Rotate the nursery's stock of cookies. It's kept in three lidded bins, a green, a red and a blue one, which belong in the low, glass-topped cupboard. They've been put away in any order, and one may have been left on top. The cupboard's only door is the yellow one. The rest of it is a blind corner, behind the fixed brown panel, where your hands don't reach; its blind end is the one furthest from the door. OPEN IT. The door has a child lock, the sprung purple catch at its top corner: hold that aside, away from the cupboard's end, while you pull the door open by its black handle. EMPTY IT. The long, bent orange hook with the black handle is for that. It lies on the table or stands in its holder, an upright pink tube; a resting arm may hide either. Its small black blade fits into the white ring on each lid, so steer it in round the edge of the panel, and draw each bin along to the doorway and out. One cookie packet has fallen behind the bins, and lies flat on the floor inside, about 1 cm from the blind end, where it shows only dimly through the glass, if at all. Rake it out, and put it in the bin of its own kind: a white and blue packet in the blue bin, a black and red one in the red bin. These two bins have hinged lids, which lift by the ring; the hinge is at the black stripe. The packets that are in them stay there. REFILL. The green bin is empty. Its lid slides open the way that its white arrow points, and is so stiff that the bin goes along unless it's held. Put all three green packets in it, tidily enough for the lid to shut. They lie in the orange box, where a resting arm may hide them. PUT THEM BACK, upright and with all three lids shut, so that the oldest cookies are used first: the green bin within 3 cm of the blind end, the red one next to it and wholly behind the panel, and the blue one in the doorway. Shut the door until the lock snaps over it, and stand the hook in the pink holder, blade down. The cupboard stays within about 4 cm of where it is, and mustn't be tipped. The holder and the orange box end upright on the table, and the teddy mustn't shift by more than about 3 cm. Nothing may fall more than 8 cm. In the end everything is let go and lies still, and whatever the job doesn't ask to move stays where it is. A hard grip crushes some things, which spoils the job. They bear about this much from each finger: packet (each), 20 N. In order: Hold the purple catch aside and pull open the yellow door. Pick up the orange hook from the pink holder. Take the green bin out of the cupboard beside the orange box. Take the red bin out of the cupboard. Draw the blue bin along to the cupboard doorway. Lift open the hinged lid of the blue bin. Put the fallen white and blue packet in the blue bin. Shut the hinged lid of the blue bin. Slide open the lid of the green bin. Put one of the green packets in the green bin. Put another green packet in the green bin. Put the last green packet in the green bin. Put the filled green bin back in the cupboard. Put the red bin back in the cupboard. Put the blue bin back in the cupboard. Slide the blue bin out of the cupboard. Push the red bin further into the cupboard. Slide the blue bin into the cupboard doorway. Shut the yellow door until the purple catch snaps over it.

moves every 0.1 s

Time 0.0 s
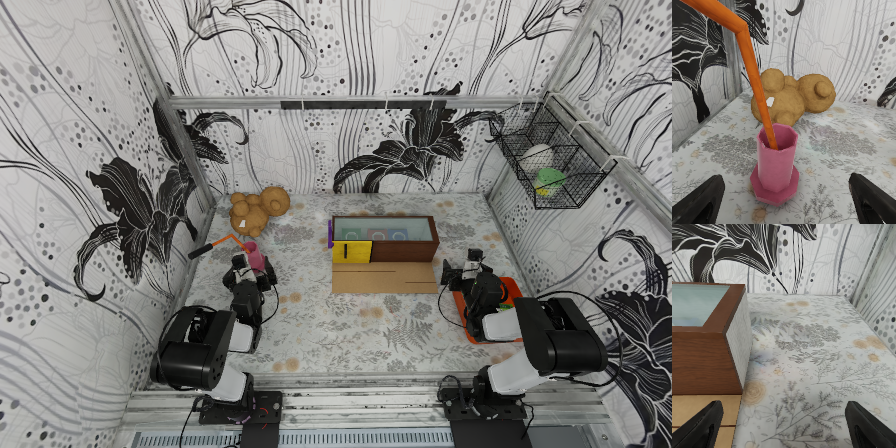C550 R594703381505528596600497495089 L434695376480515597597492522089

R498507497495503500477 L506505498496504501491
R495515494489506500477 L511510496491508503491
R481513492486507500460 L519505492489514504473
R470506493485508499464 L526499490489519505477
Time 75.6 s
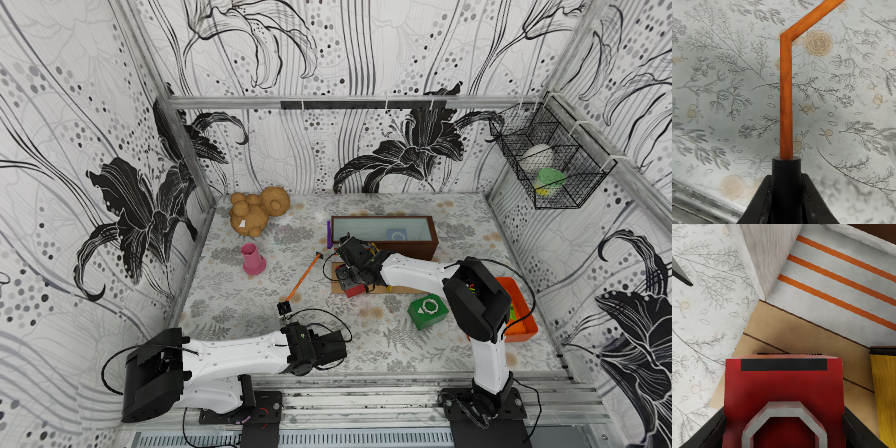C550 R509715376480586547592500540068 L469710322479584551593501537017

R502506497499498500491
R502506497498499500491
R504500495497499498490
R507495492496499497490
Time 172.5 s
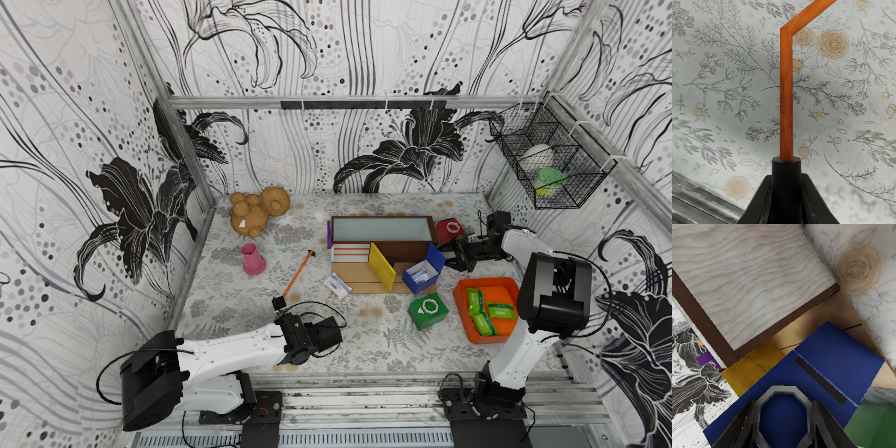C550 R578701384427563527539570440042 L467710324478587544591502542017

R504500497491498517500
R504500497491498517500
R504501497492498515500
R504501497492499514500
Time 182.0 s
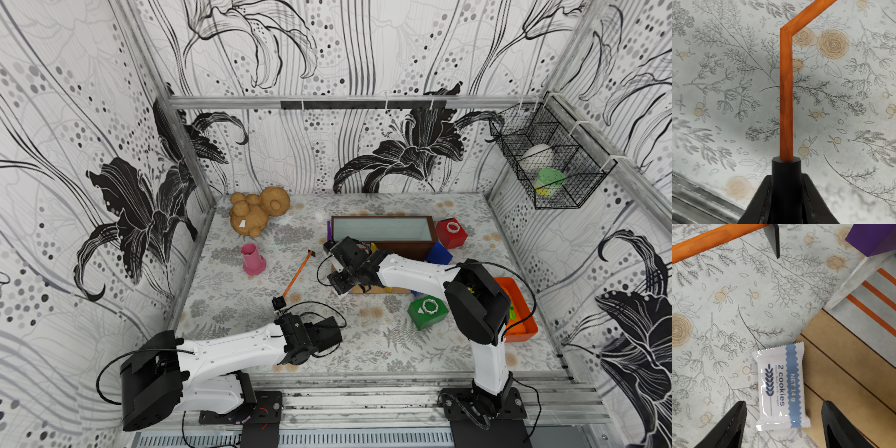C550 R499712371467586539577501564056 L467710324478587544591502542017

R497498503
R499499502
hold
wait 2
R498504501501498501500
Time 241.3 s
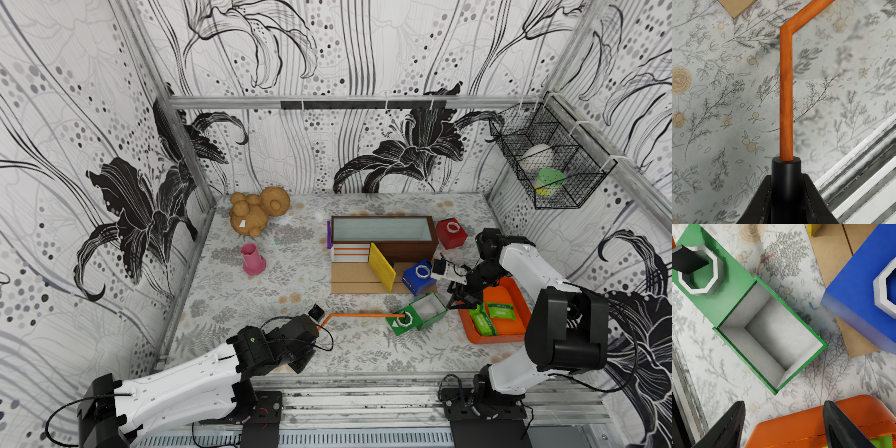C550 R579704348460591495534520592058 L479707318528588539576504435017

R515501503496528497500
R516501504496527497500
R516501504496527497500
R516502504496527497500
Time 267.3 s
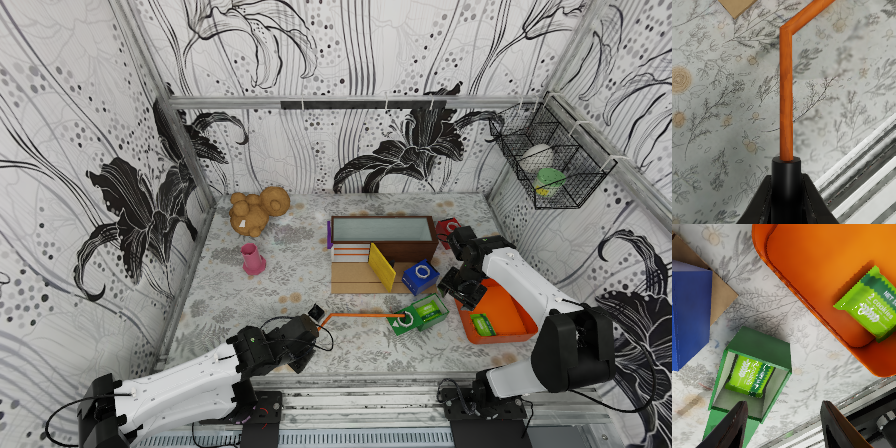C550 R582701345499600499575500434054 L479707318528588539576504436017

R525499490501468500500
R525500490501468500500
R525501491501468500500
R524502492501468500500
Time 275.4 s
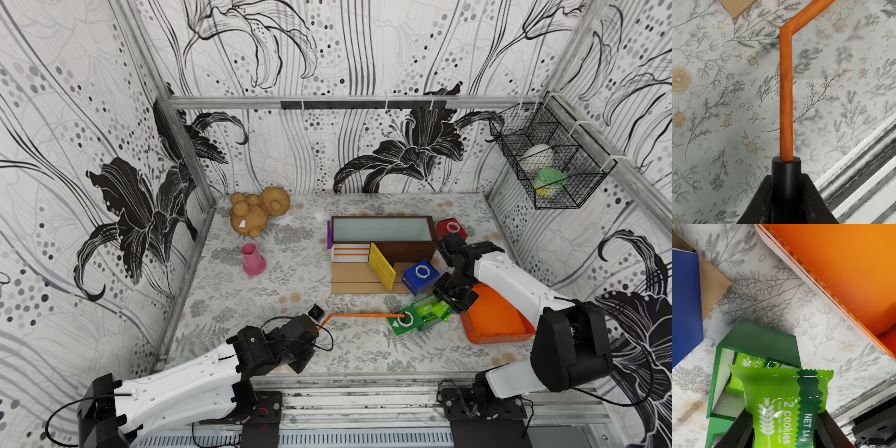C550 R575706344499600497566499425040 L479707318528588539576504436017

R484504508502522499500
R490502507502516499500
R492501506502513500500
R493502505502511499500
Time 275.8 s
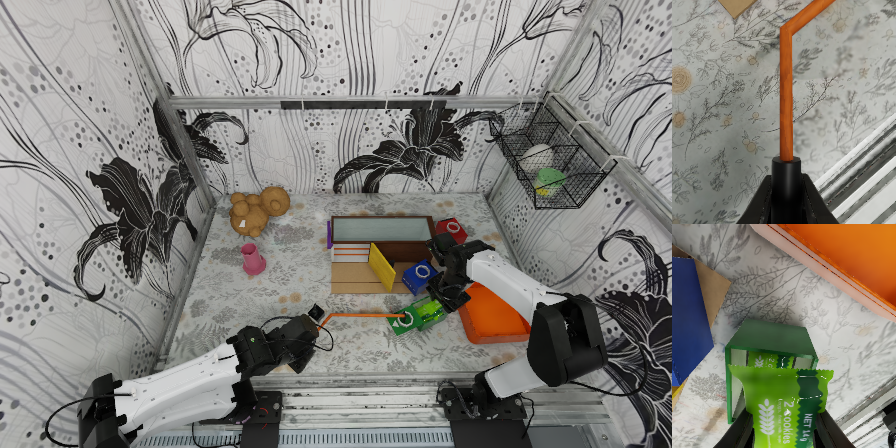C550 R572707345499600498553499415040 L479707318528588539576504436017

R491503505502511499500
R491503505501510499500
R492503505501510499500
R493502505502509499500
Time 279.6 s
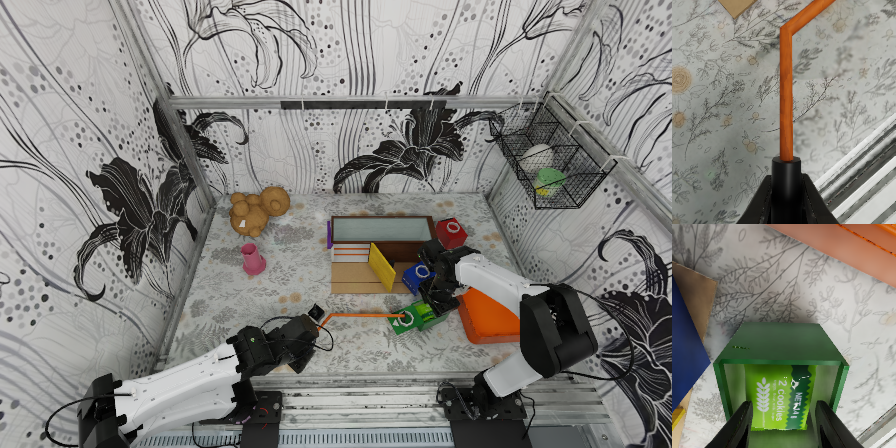C550 R569713345501600497541497409048 L479707318528588539576504436017

R499451503501499501506
R498458505503478502500
R499472500502456501500
R502489494499438499500
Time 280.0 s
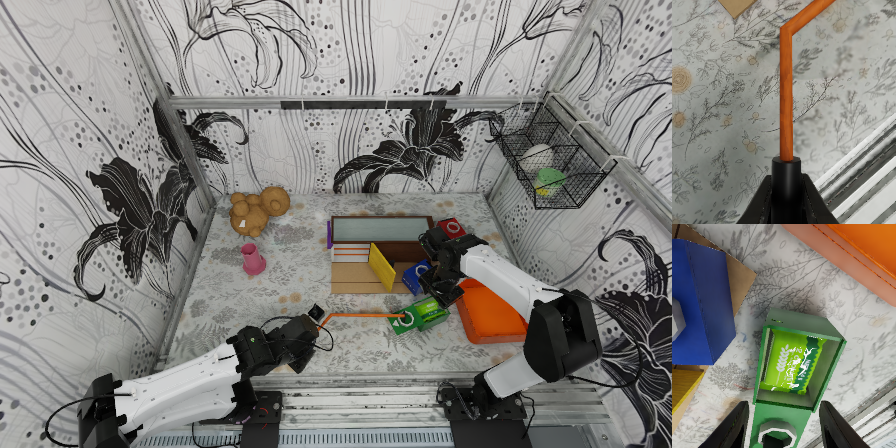C550 R568704348500600500560500420052 L479707318528588539576504436017

R502494495499429499500
R501494498501424500500
R500494500501422501500
R500494501501421501500
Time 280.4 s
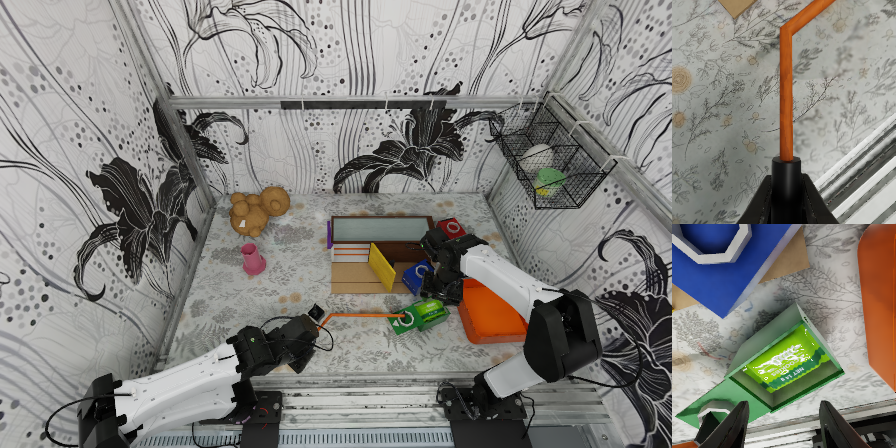C550 R568703346500600498598499479052 L479707318528588539576504436017

R500494501501420501500
R499494501502420501500
R499494502502420501500
R499494502502420501500
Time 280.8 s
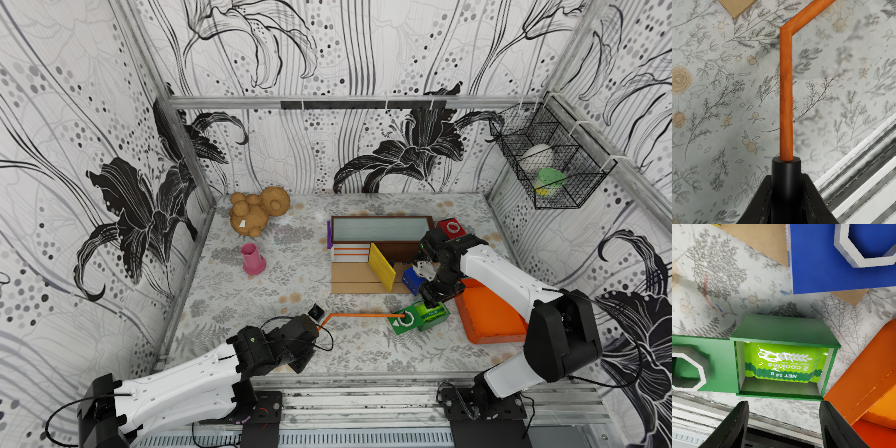C550 R568703346501600497585501553052 L479707318528588539576504436017

R499494502502420501500
R499494502502420501500
R499494502502420501500
R499494502502420501500
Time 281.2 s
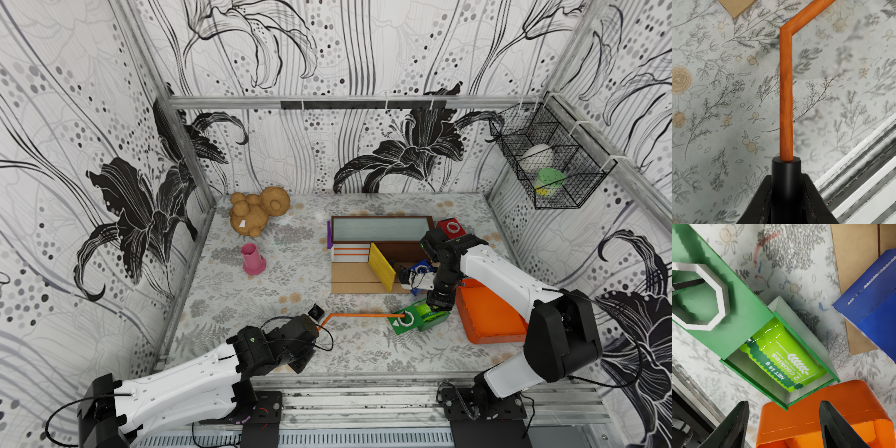C550 R568703346502600498525502597052 L479707318528588539576504436017

R499494502502420501500
R496494501502441504500
R493494500501462507500
R492494500499479512508
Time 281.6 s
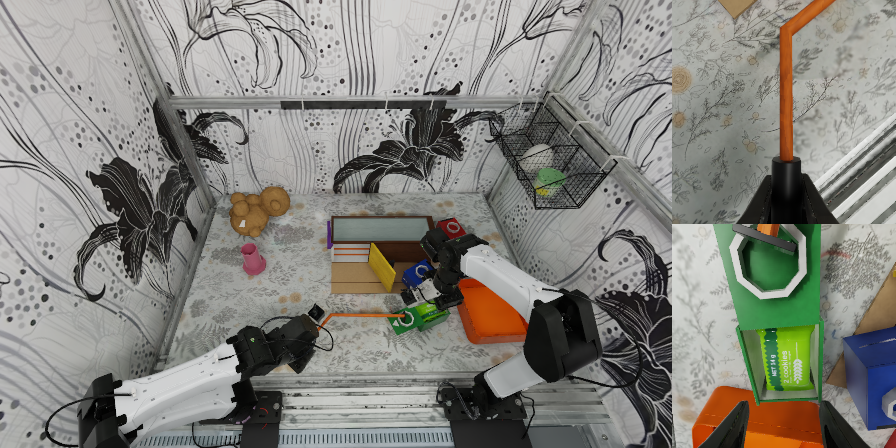C550 R568703346501600498471503596054 L479707318528588539576504436017

R492495500497487517508
R493496501496491521510
R492498500495493523507
R491499499494493524510
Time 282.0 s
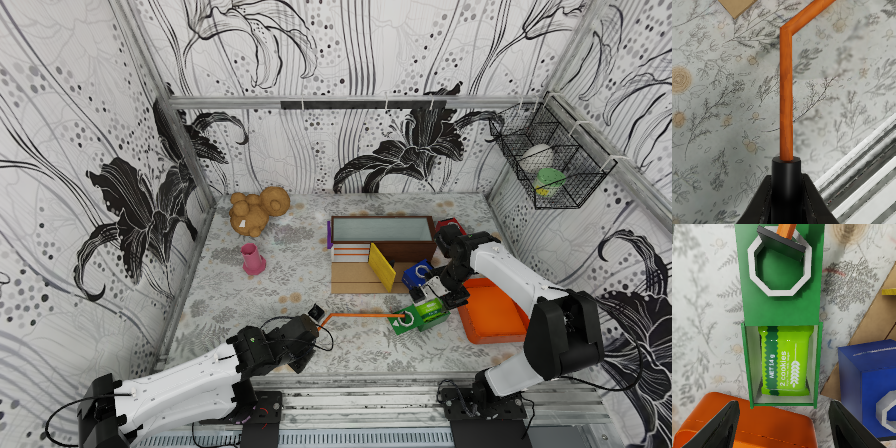C550 R569703346485599494464501593068 L479707318528588539576504436017

R490501498492493524507
R491503497491494523510
R492502497491495523507
R492498496493496517500
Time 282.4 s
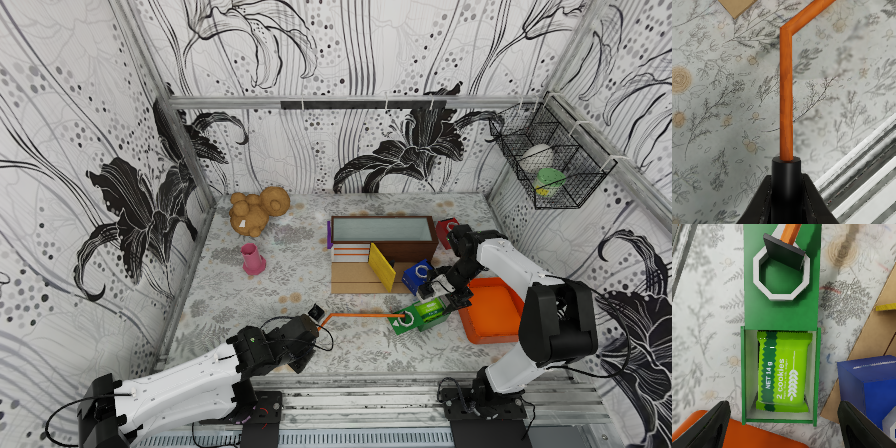C550 R570706347468594486461501592079 L479707318528588539576504436017

R491495495496497512500
R490493495498497508500
R492493496498499507500
R493493496498499506500
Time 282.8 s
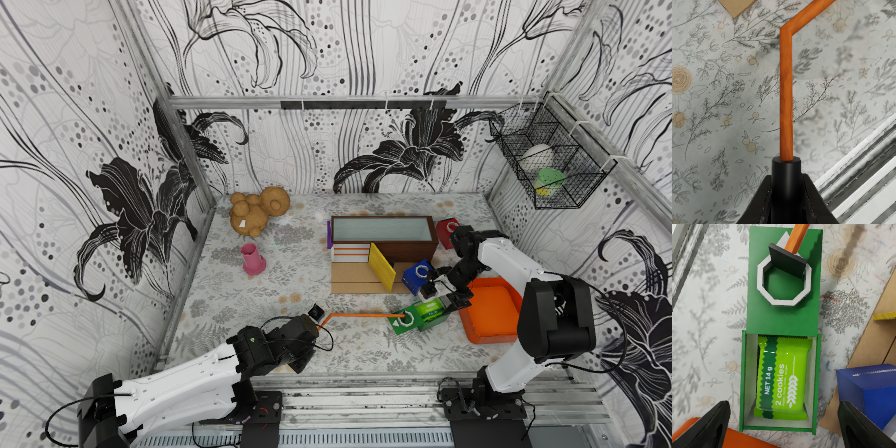C550 R569706347464592484459500591079 L479707318528588539576504436017

R494494496497500505500
R495494497498500504500
R497496499
R498497501
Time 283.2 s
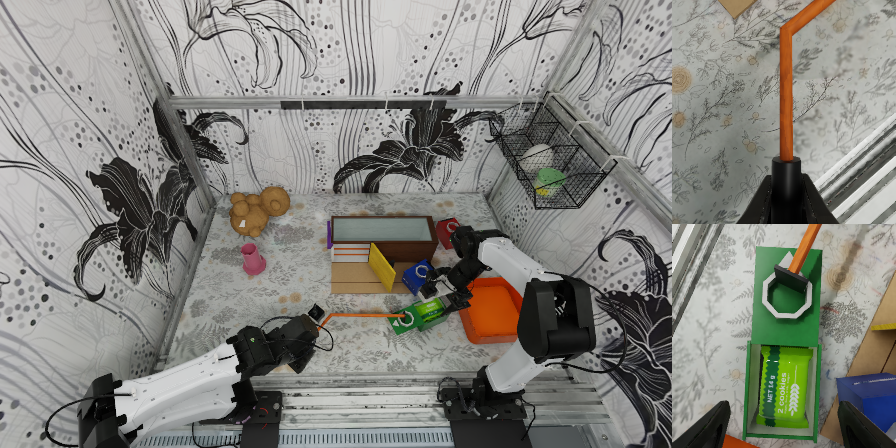C550 R567704345460590482459500591079 L479707318528588539576504436017

hold
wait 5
R501503502501501499500
R501506504
R502513504502502499500
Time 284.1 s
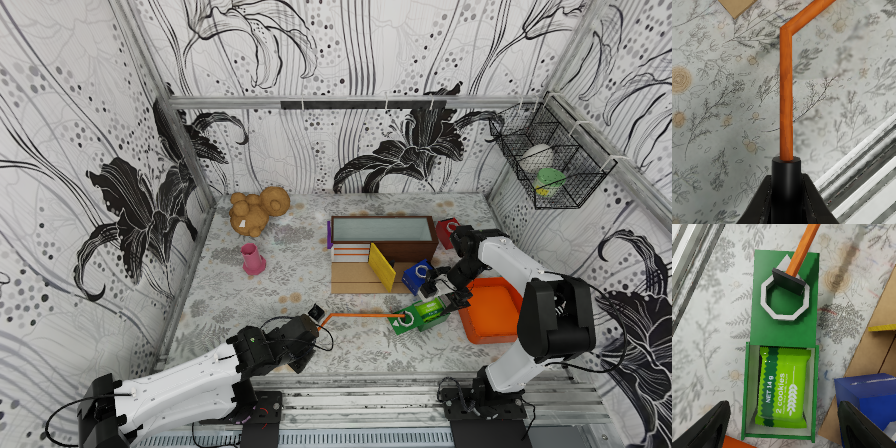C550 R567704346459590482459499591079 L479707318528588539576504436017

R502519504502503499500
R502526501501503499500
R502529500
R501528500
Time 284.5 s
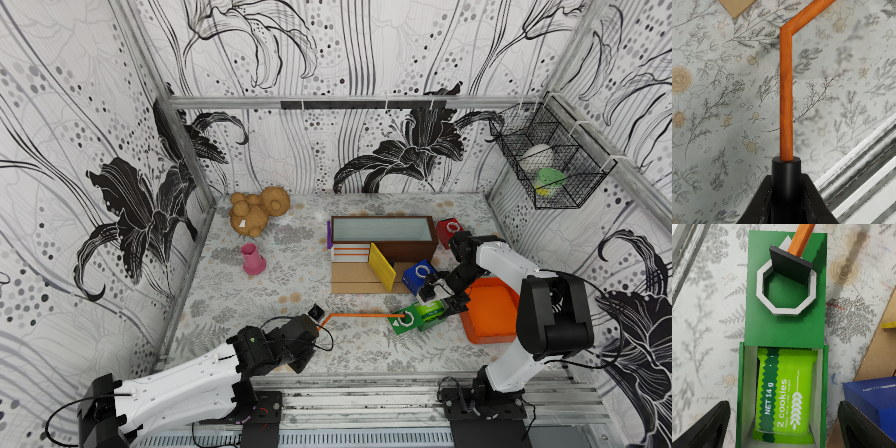C550 R567710345459590482460500592079 L479707318528588539576504436017

R501525501501502499500
R501519502
R501514501
R501510501
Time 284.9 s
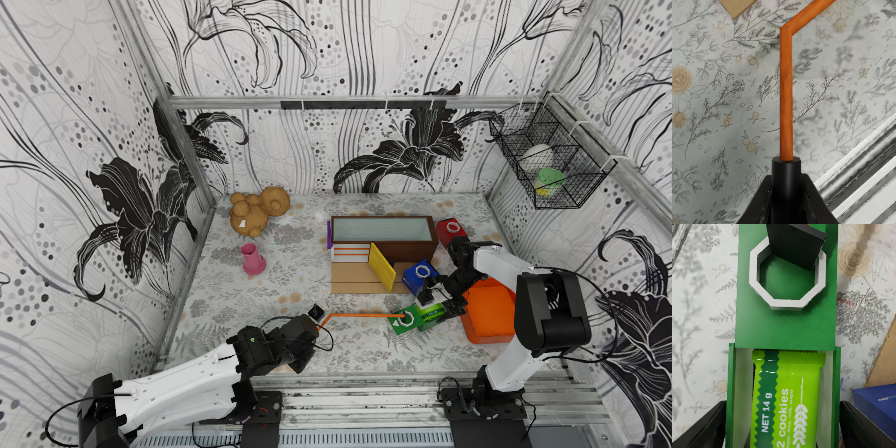C550 R567715345459590483460500592079 L479707318528588539576504436017

R501507500
R501506500500501499479
R501505499499501499479
R501505498499501499489
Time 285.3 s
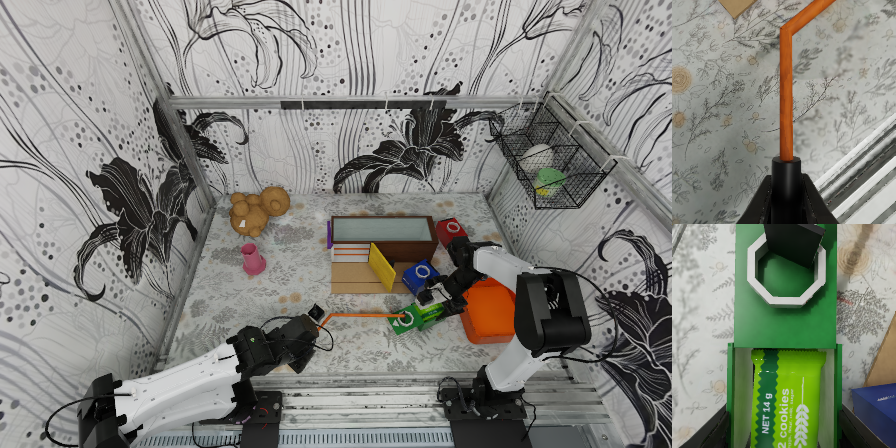C550 R567715346459590483460499592068 L479707318528588539576504436017

R501505498499501499491
R501505498499501499491
R501505498499501499491
R501505498
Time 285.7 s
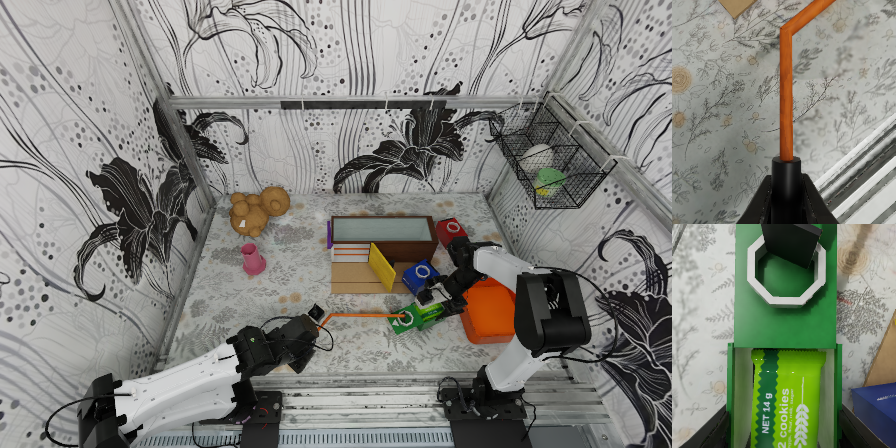C550 R567715346459590484461499592068 L479707318528588539576504436017

R501505498
R501505498 L502500501
R501505498 L503500501501499499490
R502505498 L507501501
R502505498 L510502502
R501505498 L514503504
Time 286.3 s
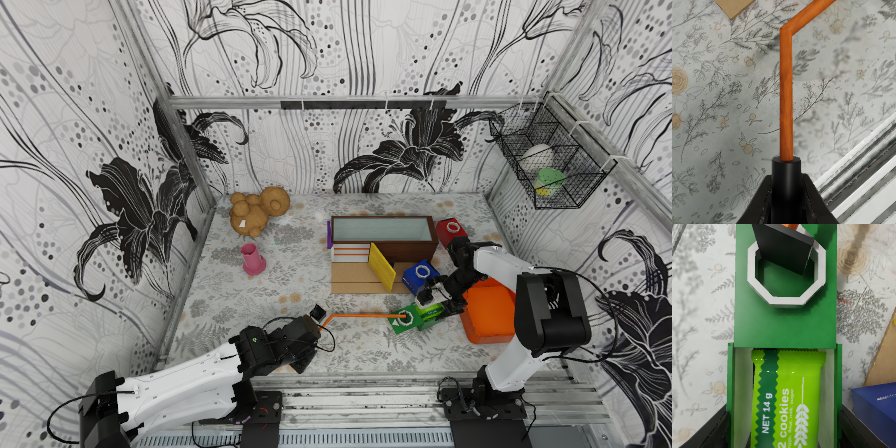C550 R567715346459590484461499592068 L480707318529588538576503435017

R501505498 L516502506
R502505498 L519499507
R502505498 L520496508
R502505498 L521495510
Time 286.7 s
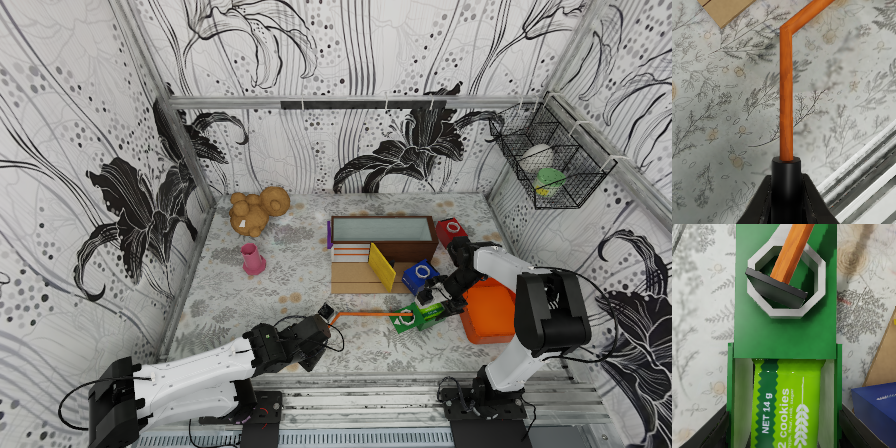C550 R567715346459590484462499592068 L485708320528588538577503436017

R501505498 L523495511
R502505498 L525496512
R502505498 L526496512
R501505498 L526497511
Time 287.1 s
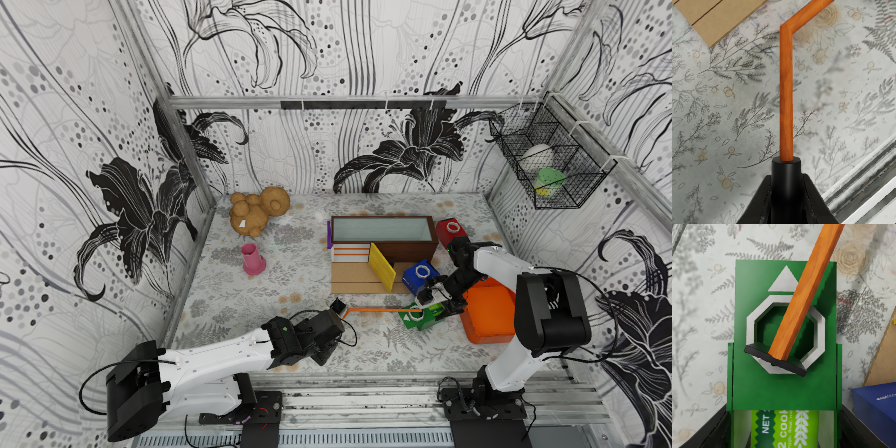C550 R567715346458589484462499592068 L492708323528588538577503436017

R502505498 L525497511
R502505498 L524498511
R502505498 L524498511
R502505498 L521498509
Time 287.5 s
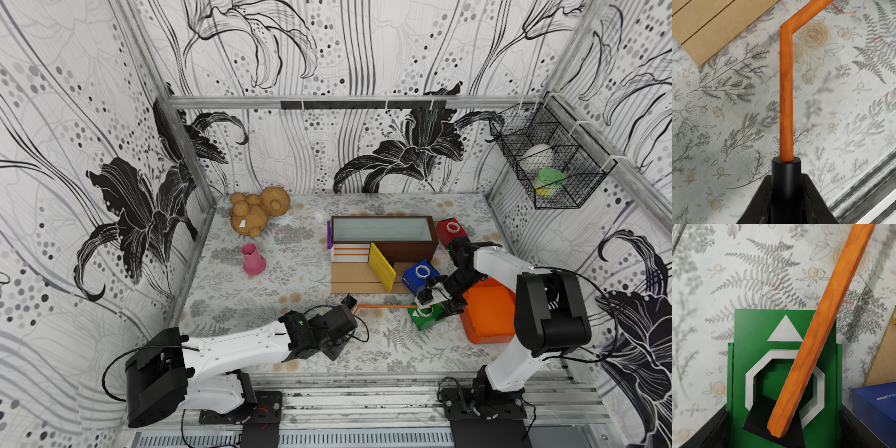C550 R567715346458589484462499592068 L499708326528588538577503436017

R502505498 L518498508
R501505498 L516498507
R502505498 L515498507502500500490
R502505498 L513498506
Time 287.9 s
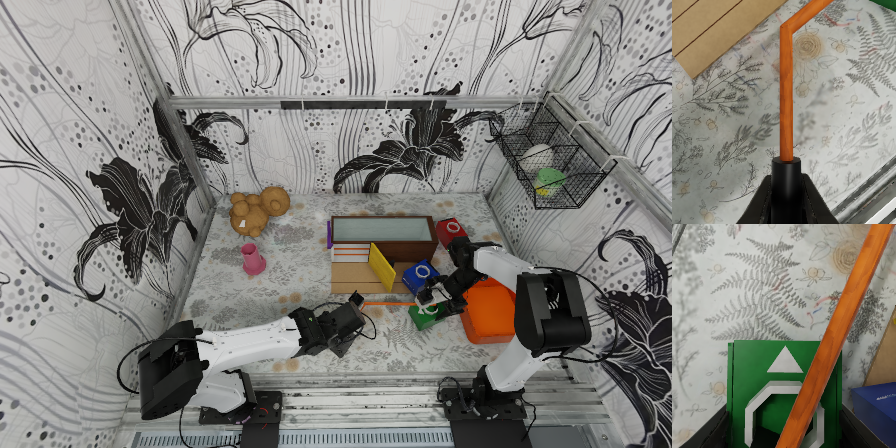C550 R567715346458589484462499592068 L503708327528588538577503436017

R502505498 L510498505
R501505498 L509498504
R501505498 L508497504
R501505497 L508497504
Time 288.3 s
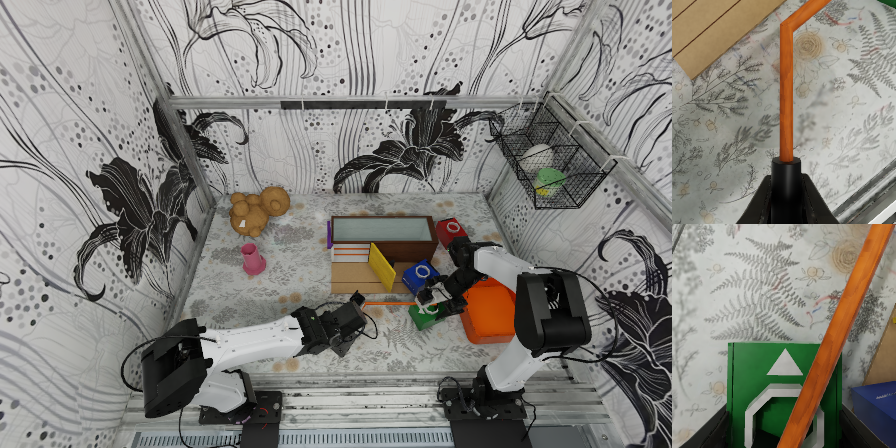C550 R567715346458589484462499593068 L503708327527589538577504436017

R501505497 L508497504
R501505498 L507497503
R501505498 L506497502
R501505497 L502497501502500497490
R502505497 L498498499501500497490
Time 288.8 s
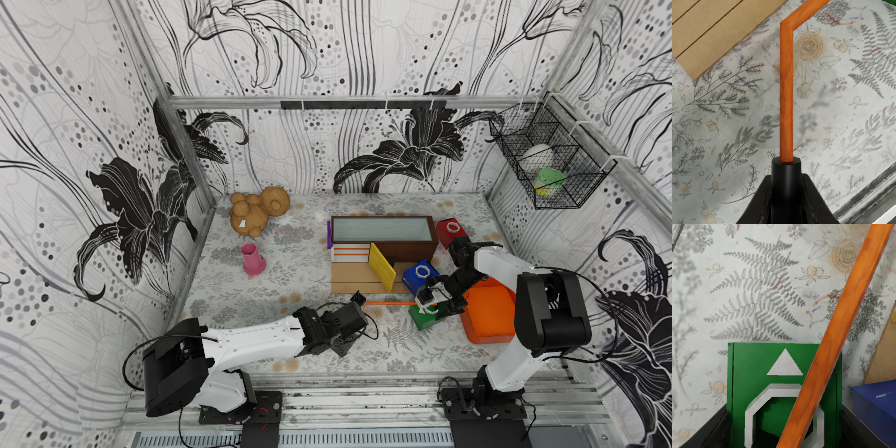C550 R567715346458589484463499593068 L503708328526589538577506436017

R502505497 L495498498501500497490
R501505497 L492499496501500496490
R501505497 L491499496501500497490
R501505497 L490500495
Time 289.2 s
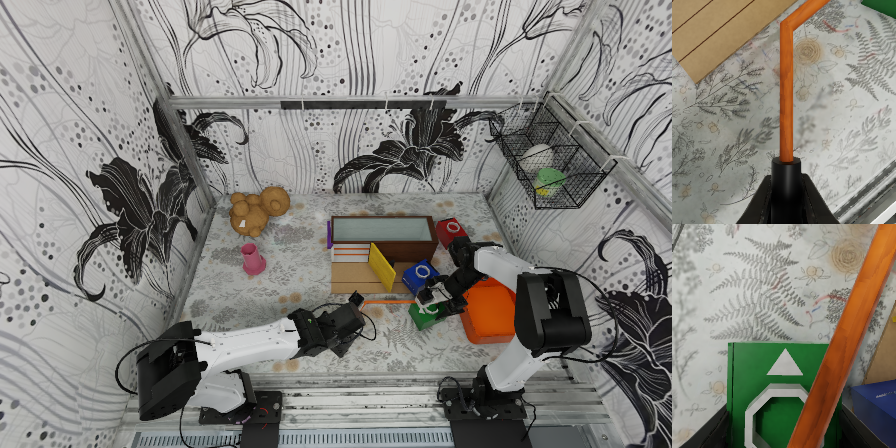C550 R567715346458589484463499593068 L503707328529587540577504436017

R501505497 L489503495
R501505497 L488505495
R501505497 L489505495
R501505497 L490501495499500500490
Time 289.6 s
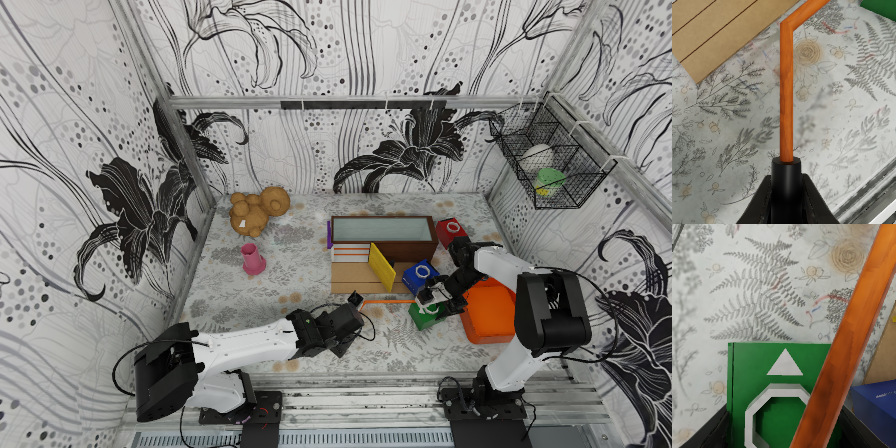C550 R567715346458589484463499593068 L503707327530587540577504436017

R501505497 L490498495500500498490
R502505497 L490499495
R502505497 L490501496
R501505497 L491505496
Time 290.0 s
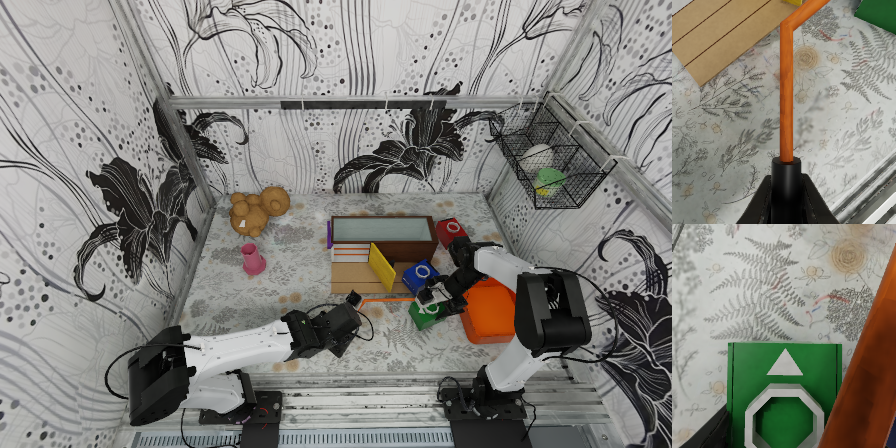C550 R567715346458589484463499593068 L503705327532585541577502436017

R501505497 L491506496
R501505497 L491506496
R501505497 L490506496
R501505497 L492504496
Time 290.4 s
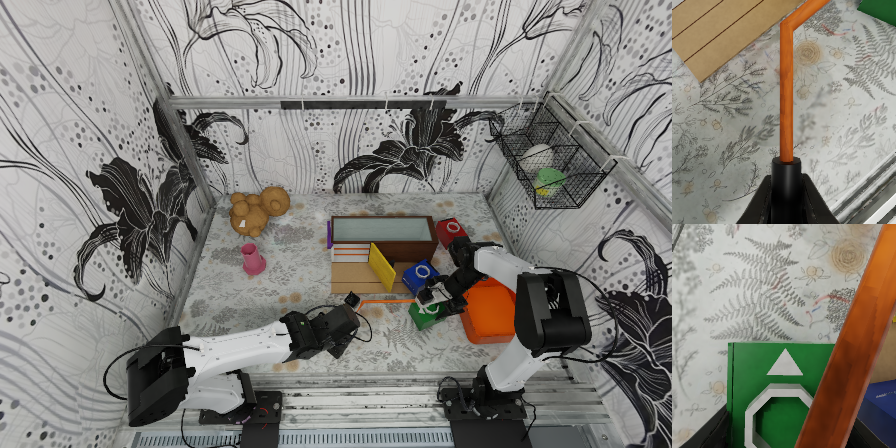C550 R567715346458589484463499593068 L501706327532586541577502436017

R501505497 L496502497
R501505497 L497502497
R501505497 L497502498
R502505497 L498502498
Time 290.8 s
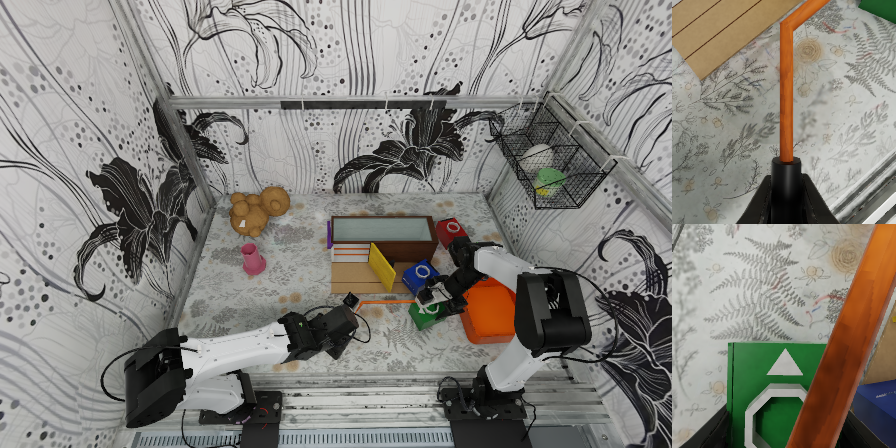C550 R567715346458589484463499593068 L501706326531586541577502436017

R502505497 L499501498
R501505497
R501505497
R501505497
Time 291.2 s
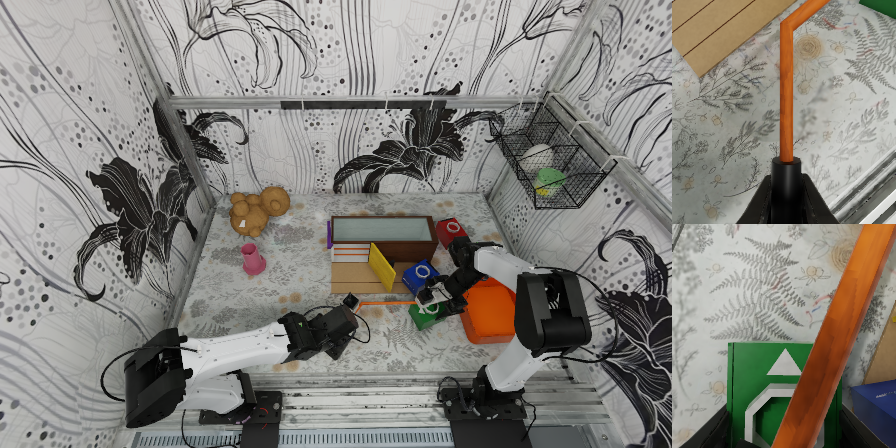C550 R567715346458589484463499593068 L500707326531586540577502436017

R501505497
R501505497
R501505497 L497501499499500501490
R502505497 L494501497498501501490
R502505497 L486502495497501501490
R501505497 L479502495496501501490
R501505497 L473504494496501502490
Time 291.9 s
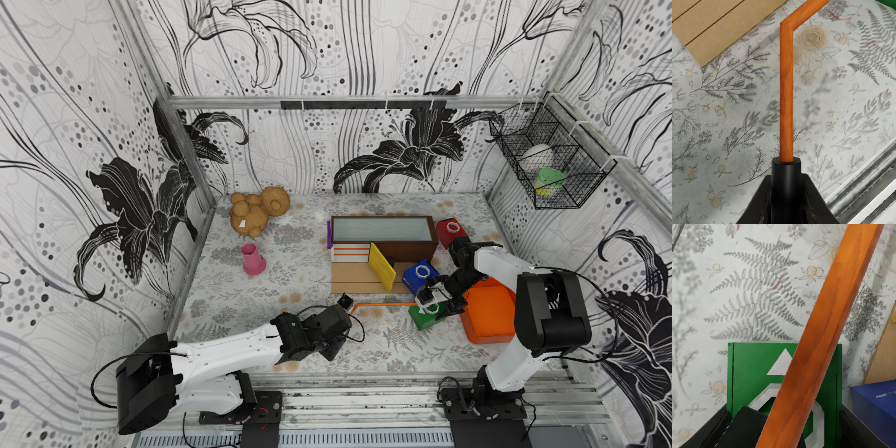C550 R567715346458589484463499593068 L496706325531587538577500436017

R501505497 L472506493496501502490
R501505497 L469511489497501503490
R501505497 L467514487498501504490
R501505497 L463515485498502505490
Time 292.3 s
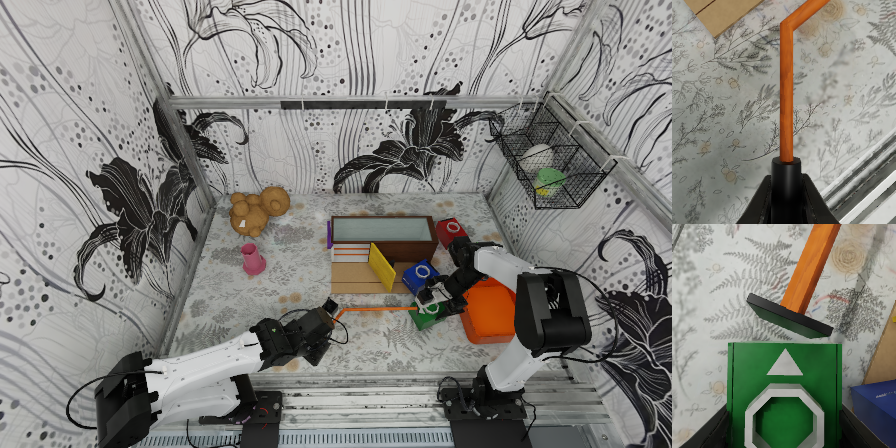C550 R567715346458589484463499593068 L487709321531588536577499436017

R502505497 L461515484498502506490
R502505497 L469512488498501505490
R501498498 L468509488499499505490
R500491498 L464506489499497504490
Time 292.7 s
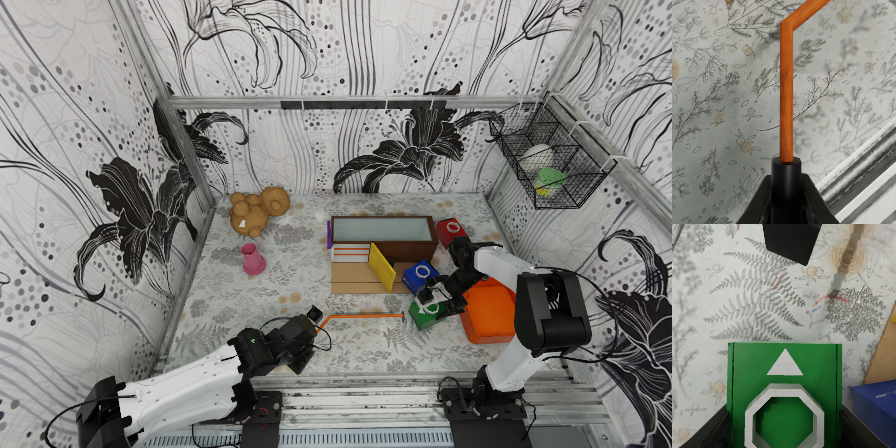C550 R567715346458589484463499593068 L477711318529589536578500437017

R495478497499503498490 L470504493500490503490
R490464496500506498490 L478502498500485502490
R477461491501513499490 L488502502499480503490
R466462488503518500490 L491502505500476503490
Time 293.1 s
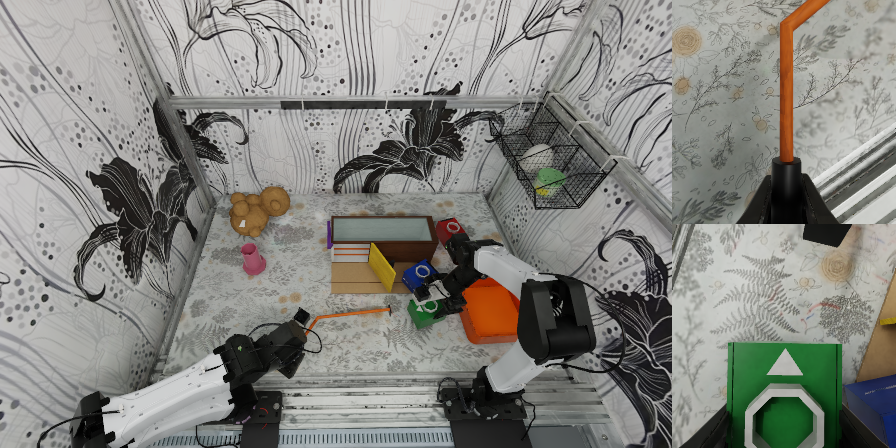C550 R564709345459590487469500595068 L471711316525589539584500446017

R461469484502523500490 L493500508501473502490
R461477484501527501490 L495495511502471501490
R464481491501529501490 L496491514503469499490
R466481497503531501490 L497490514504468498490
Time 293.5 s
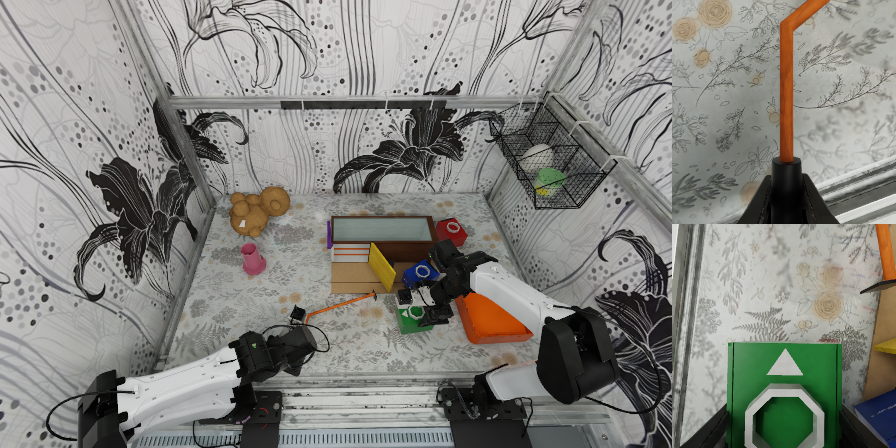C550 R552704337460591495490501599068 L470713317513590541595501468017

R469482504505532502490 L495491513505467498490
R471482507507532502490 L494492512505467499490
R473483511508532503490 L494492512505470499490
R473483514509532504490 L494492511504473500490
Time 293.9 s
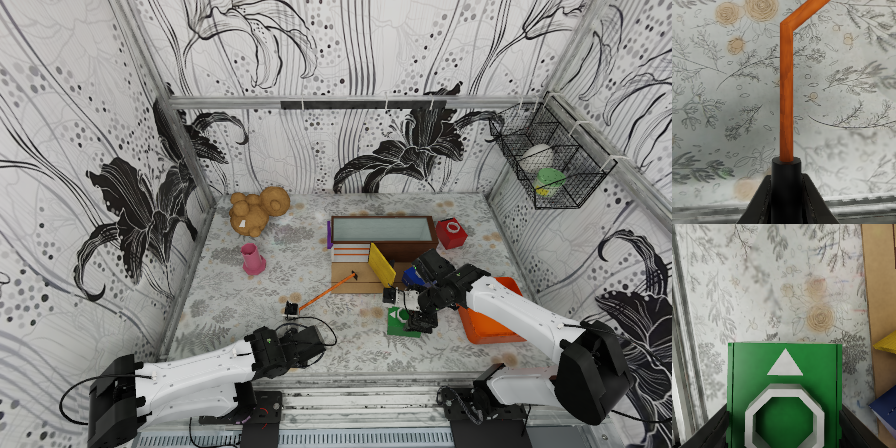C550 R544703335463593506517500599068 L469712319501590543600500496017

R474483519510532505490 L495492510504476500490
R474482522511531506490 L495492509504478501490
R474481525512531507490 L494493509504479501490
R473481527512531507490 L494493508504480502490
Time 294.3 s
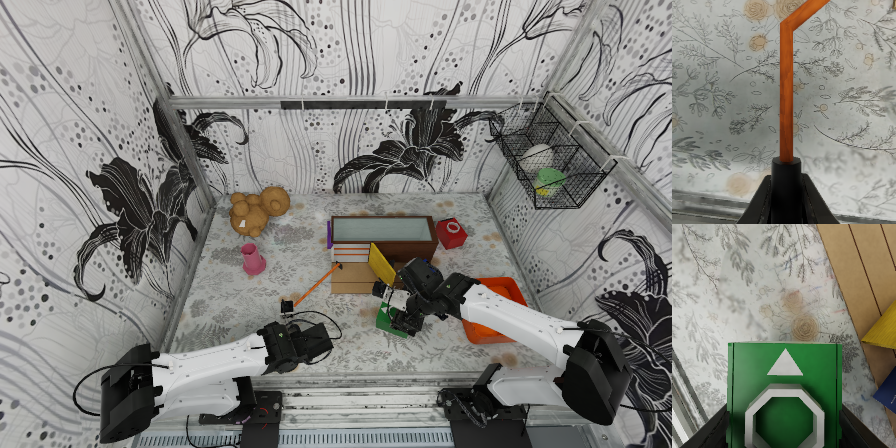C550 R538703336468593520543496590068 L469712320494590542599500516017

R470482530512531507490 L493493508504481502490
R467482532512531508490 L493493508503481503490
R462476537513530510490 L493494508503482503490
R459471540514530512490 L494494509503484504490
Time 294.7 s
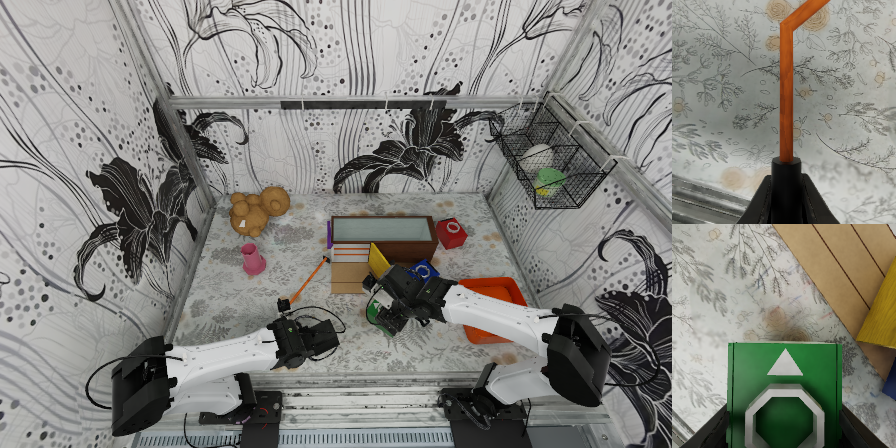C550 R532706340477593530565492575068 L470711321487591541595499531017

R458470542514530512490 L494494507503488504490
R457472541513530512490 L493494506503492504490
R459475542511530511490 L492495505503495504490
R461476543510530511490 L492495505503497505490
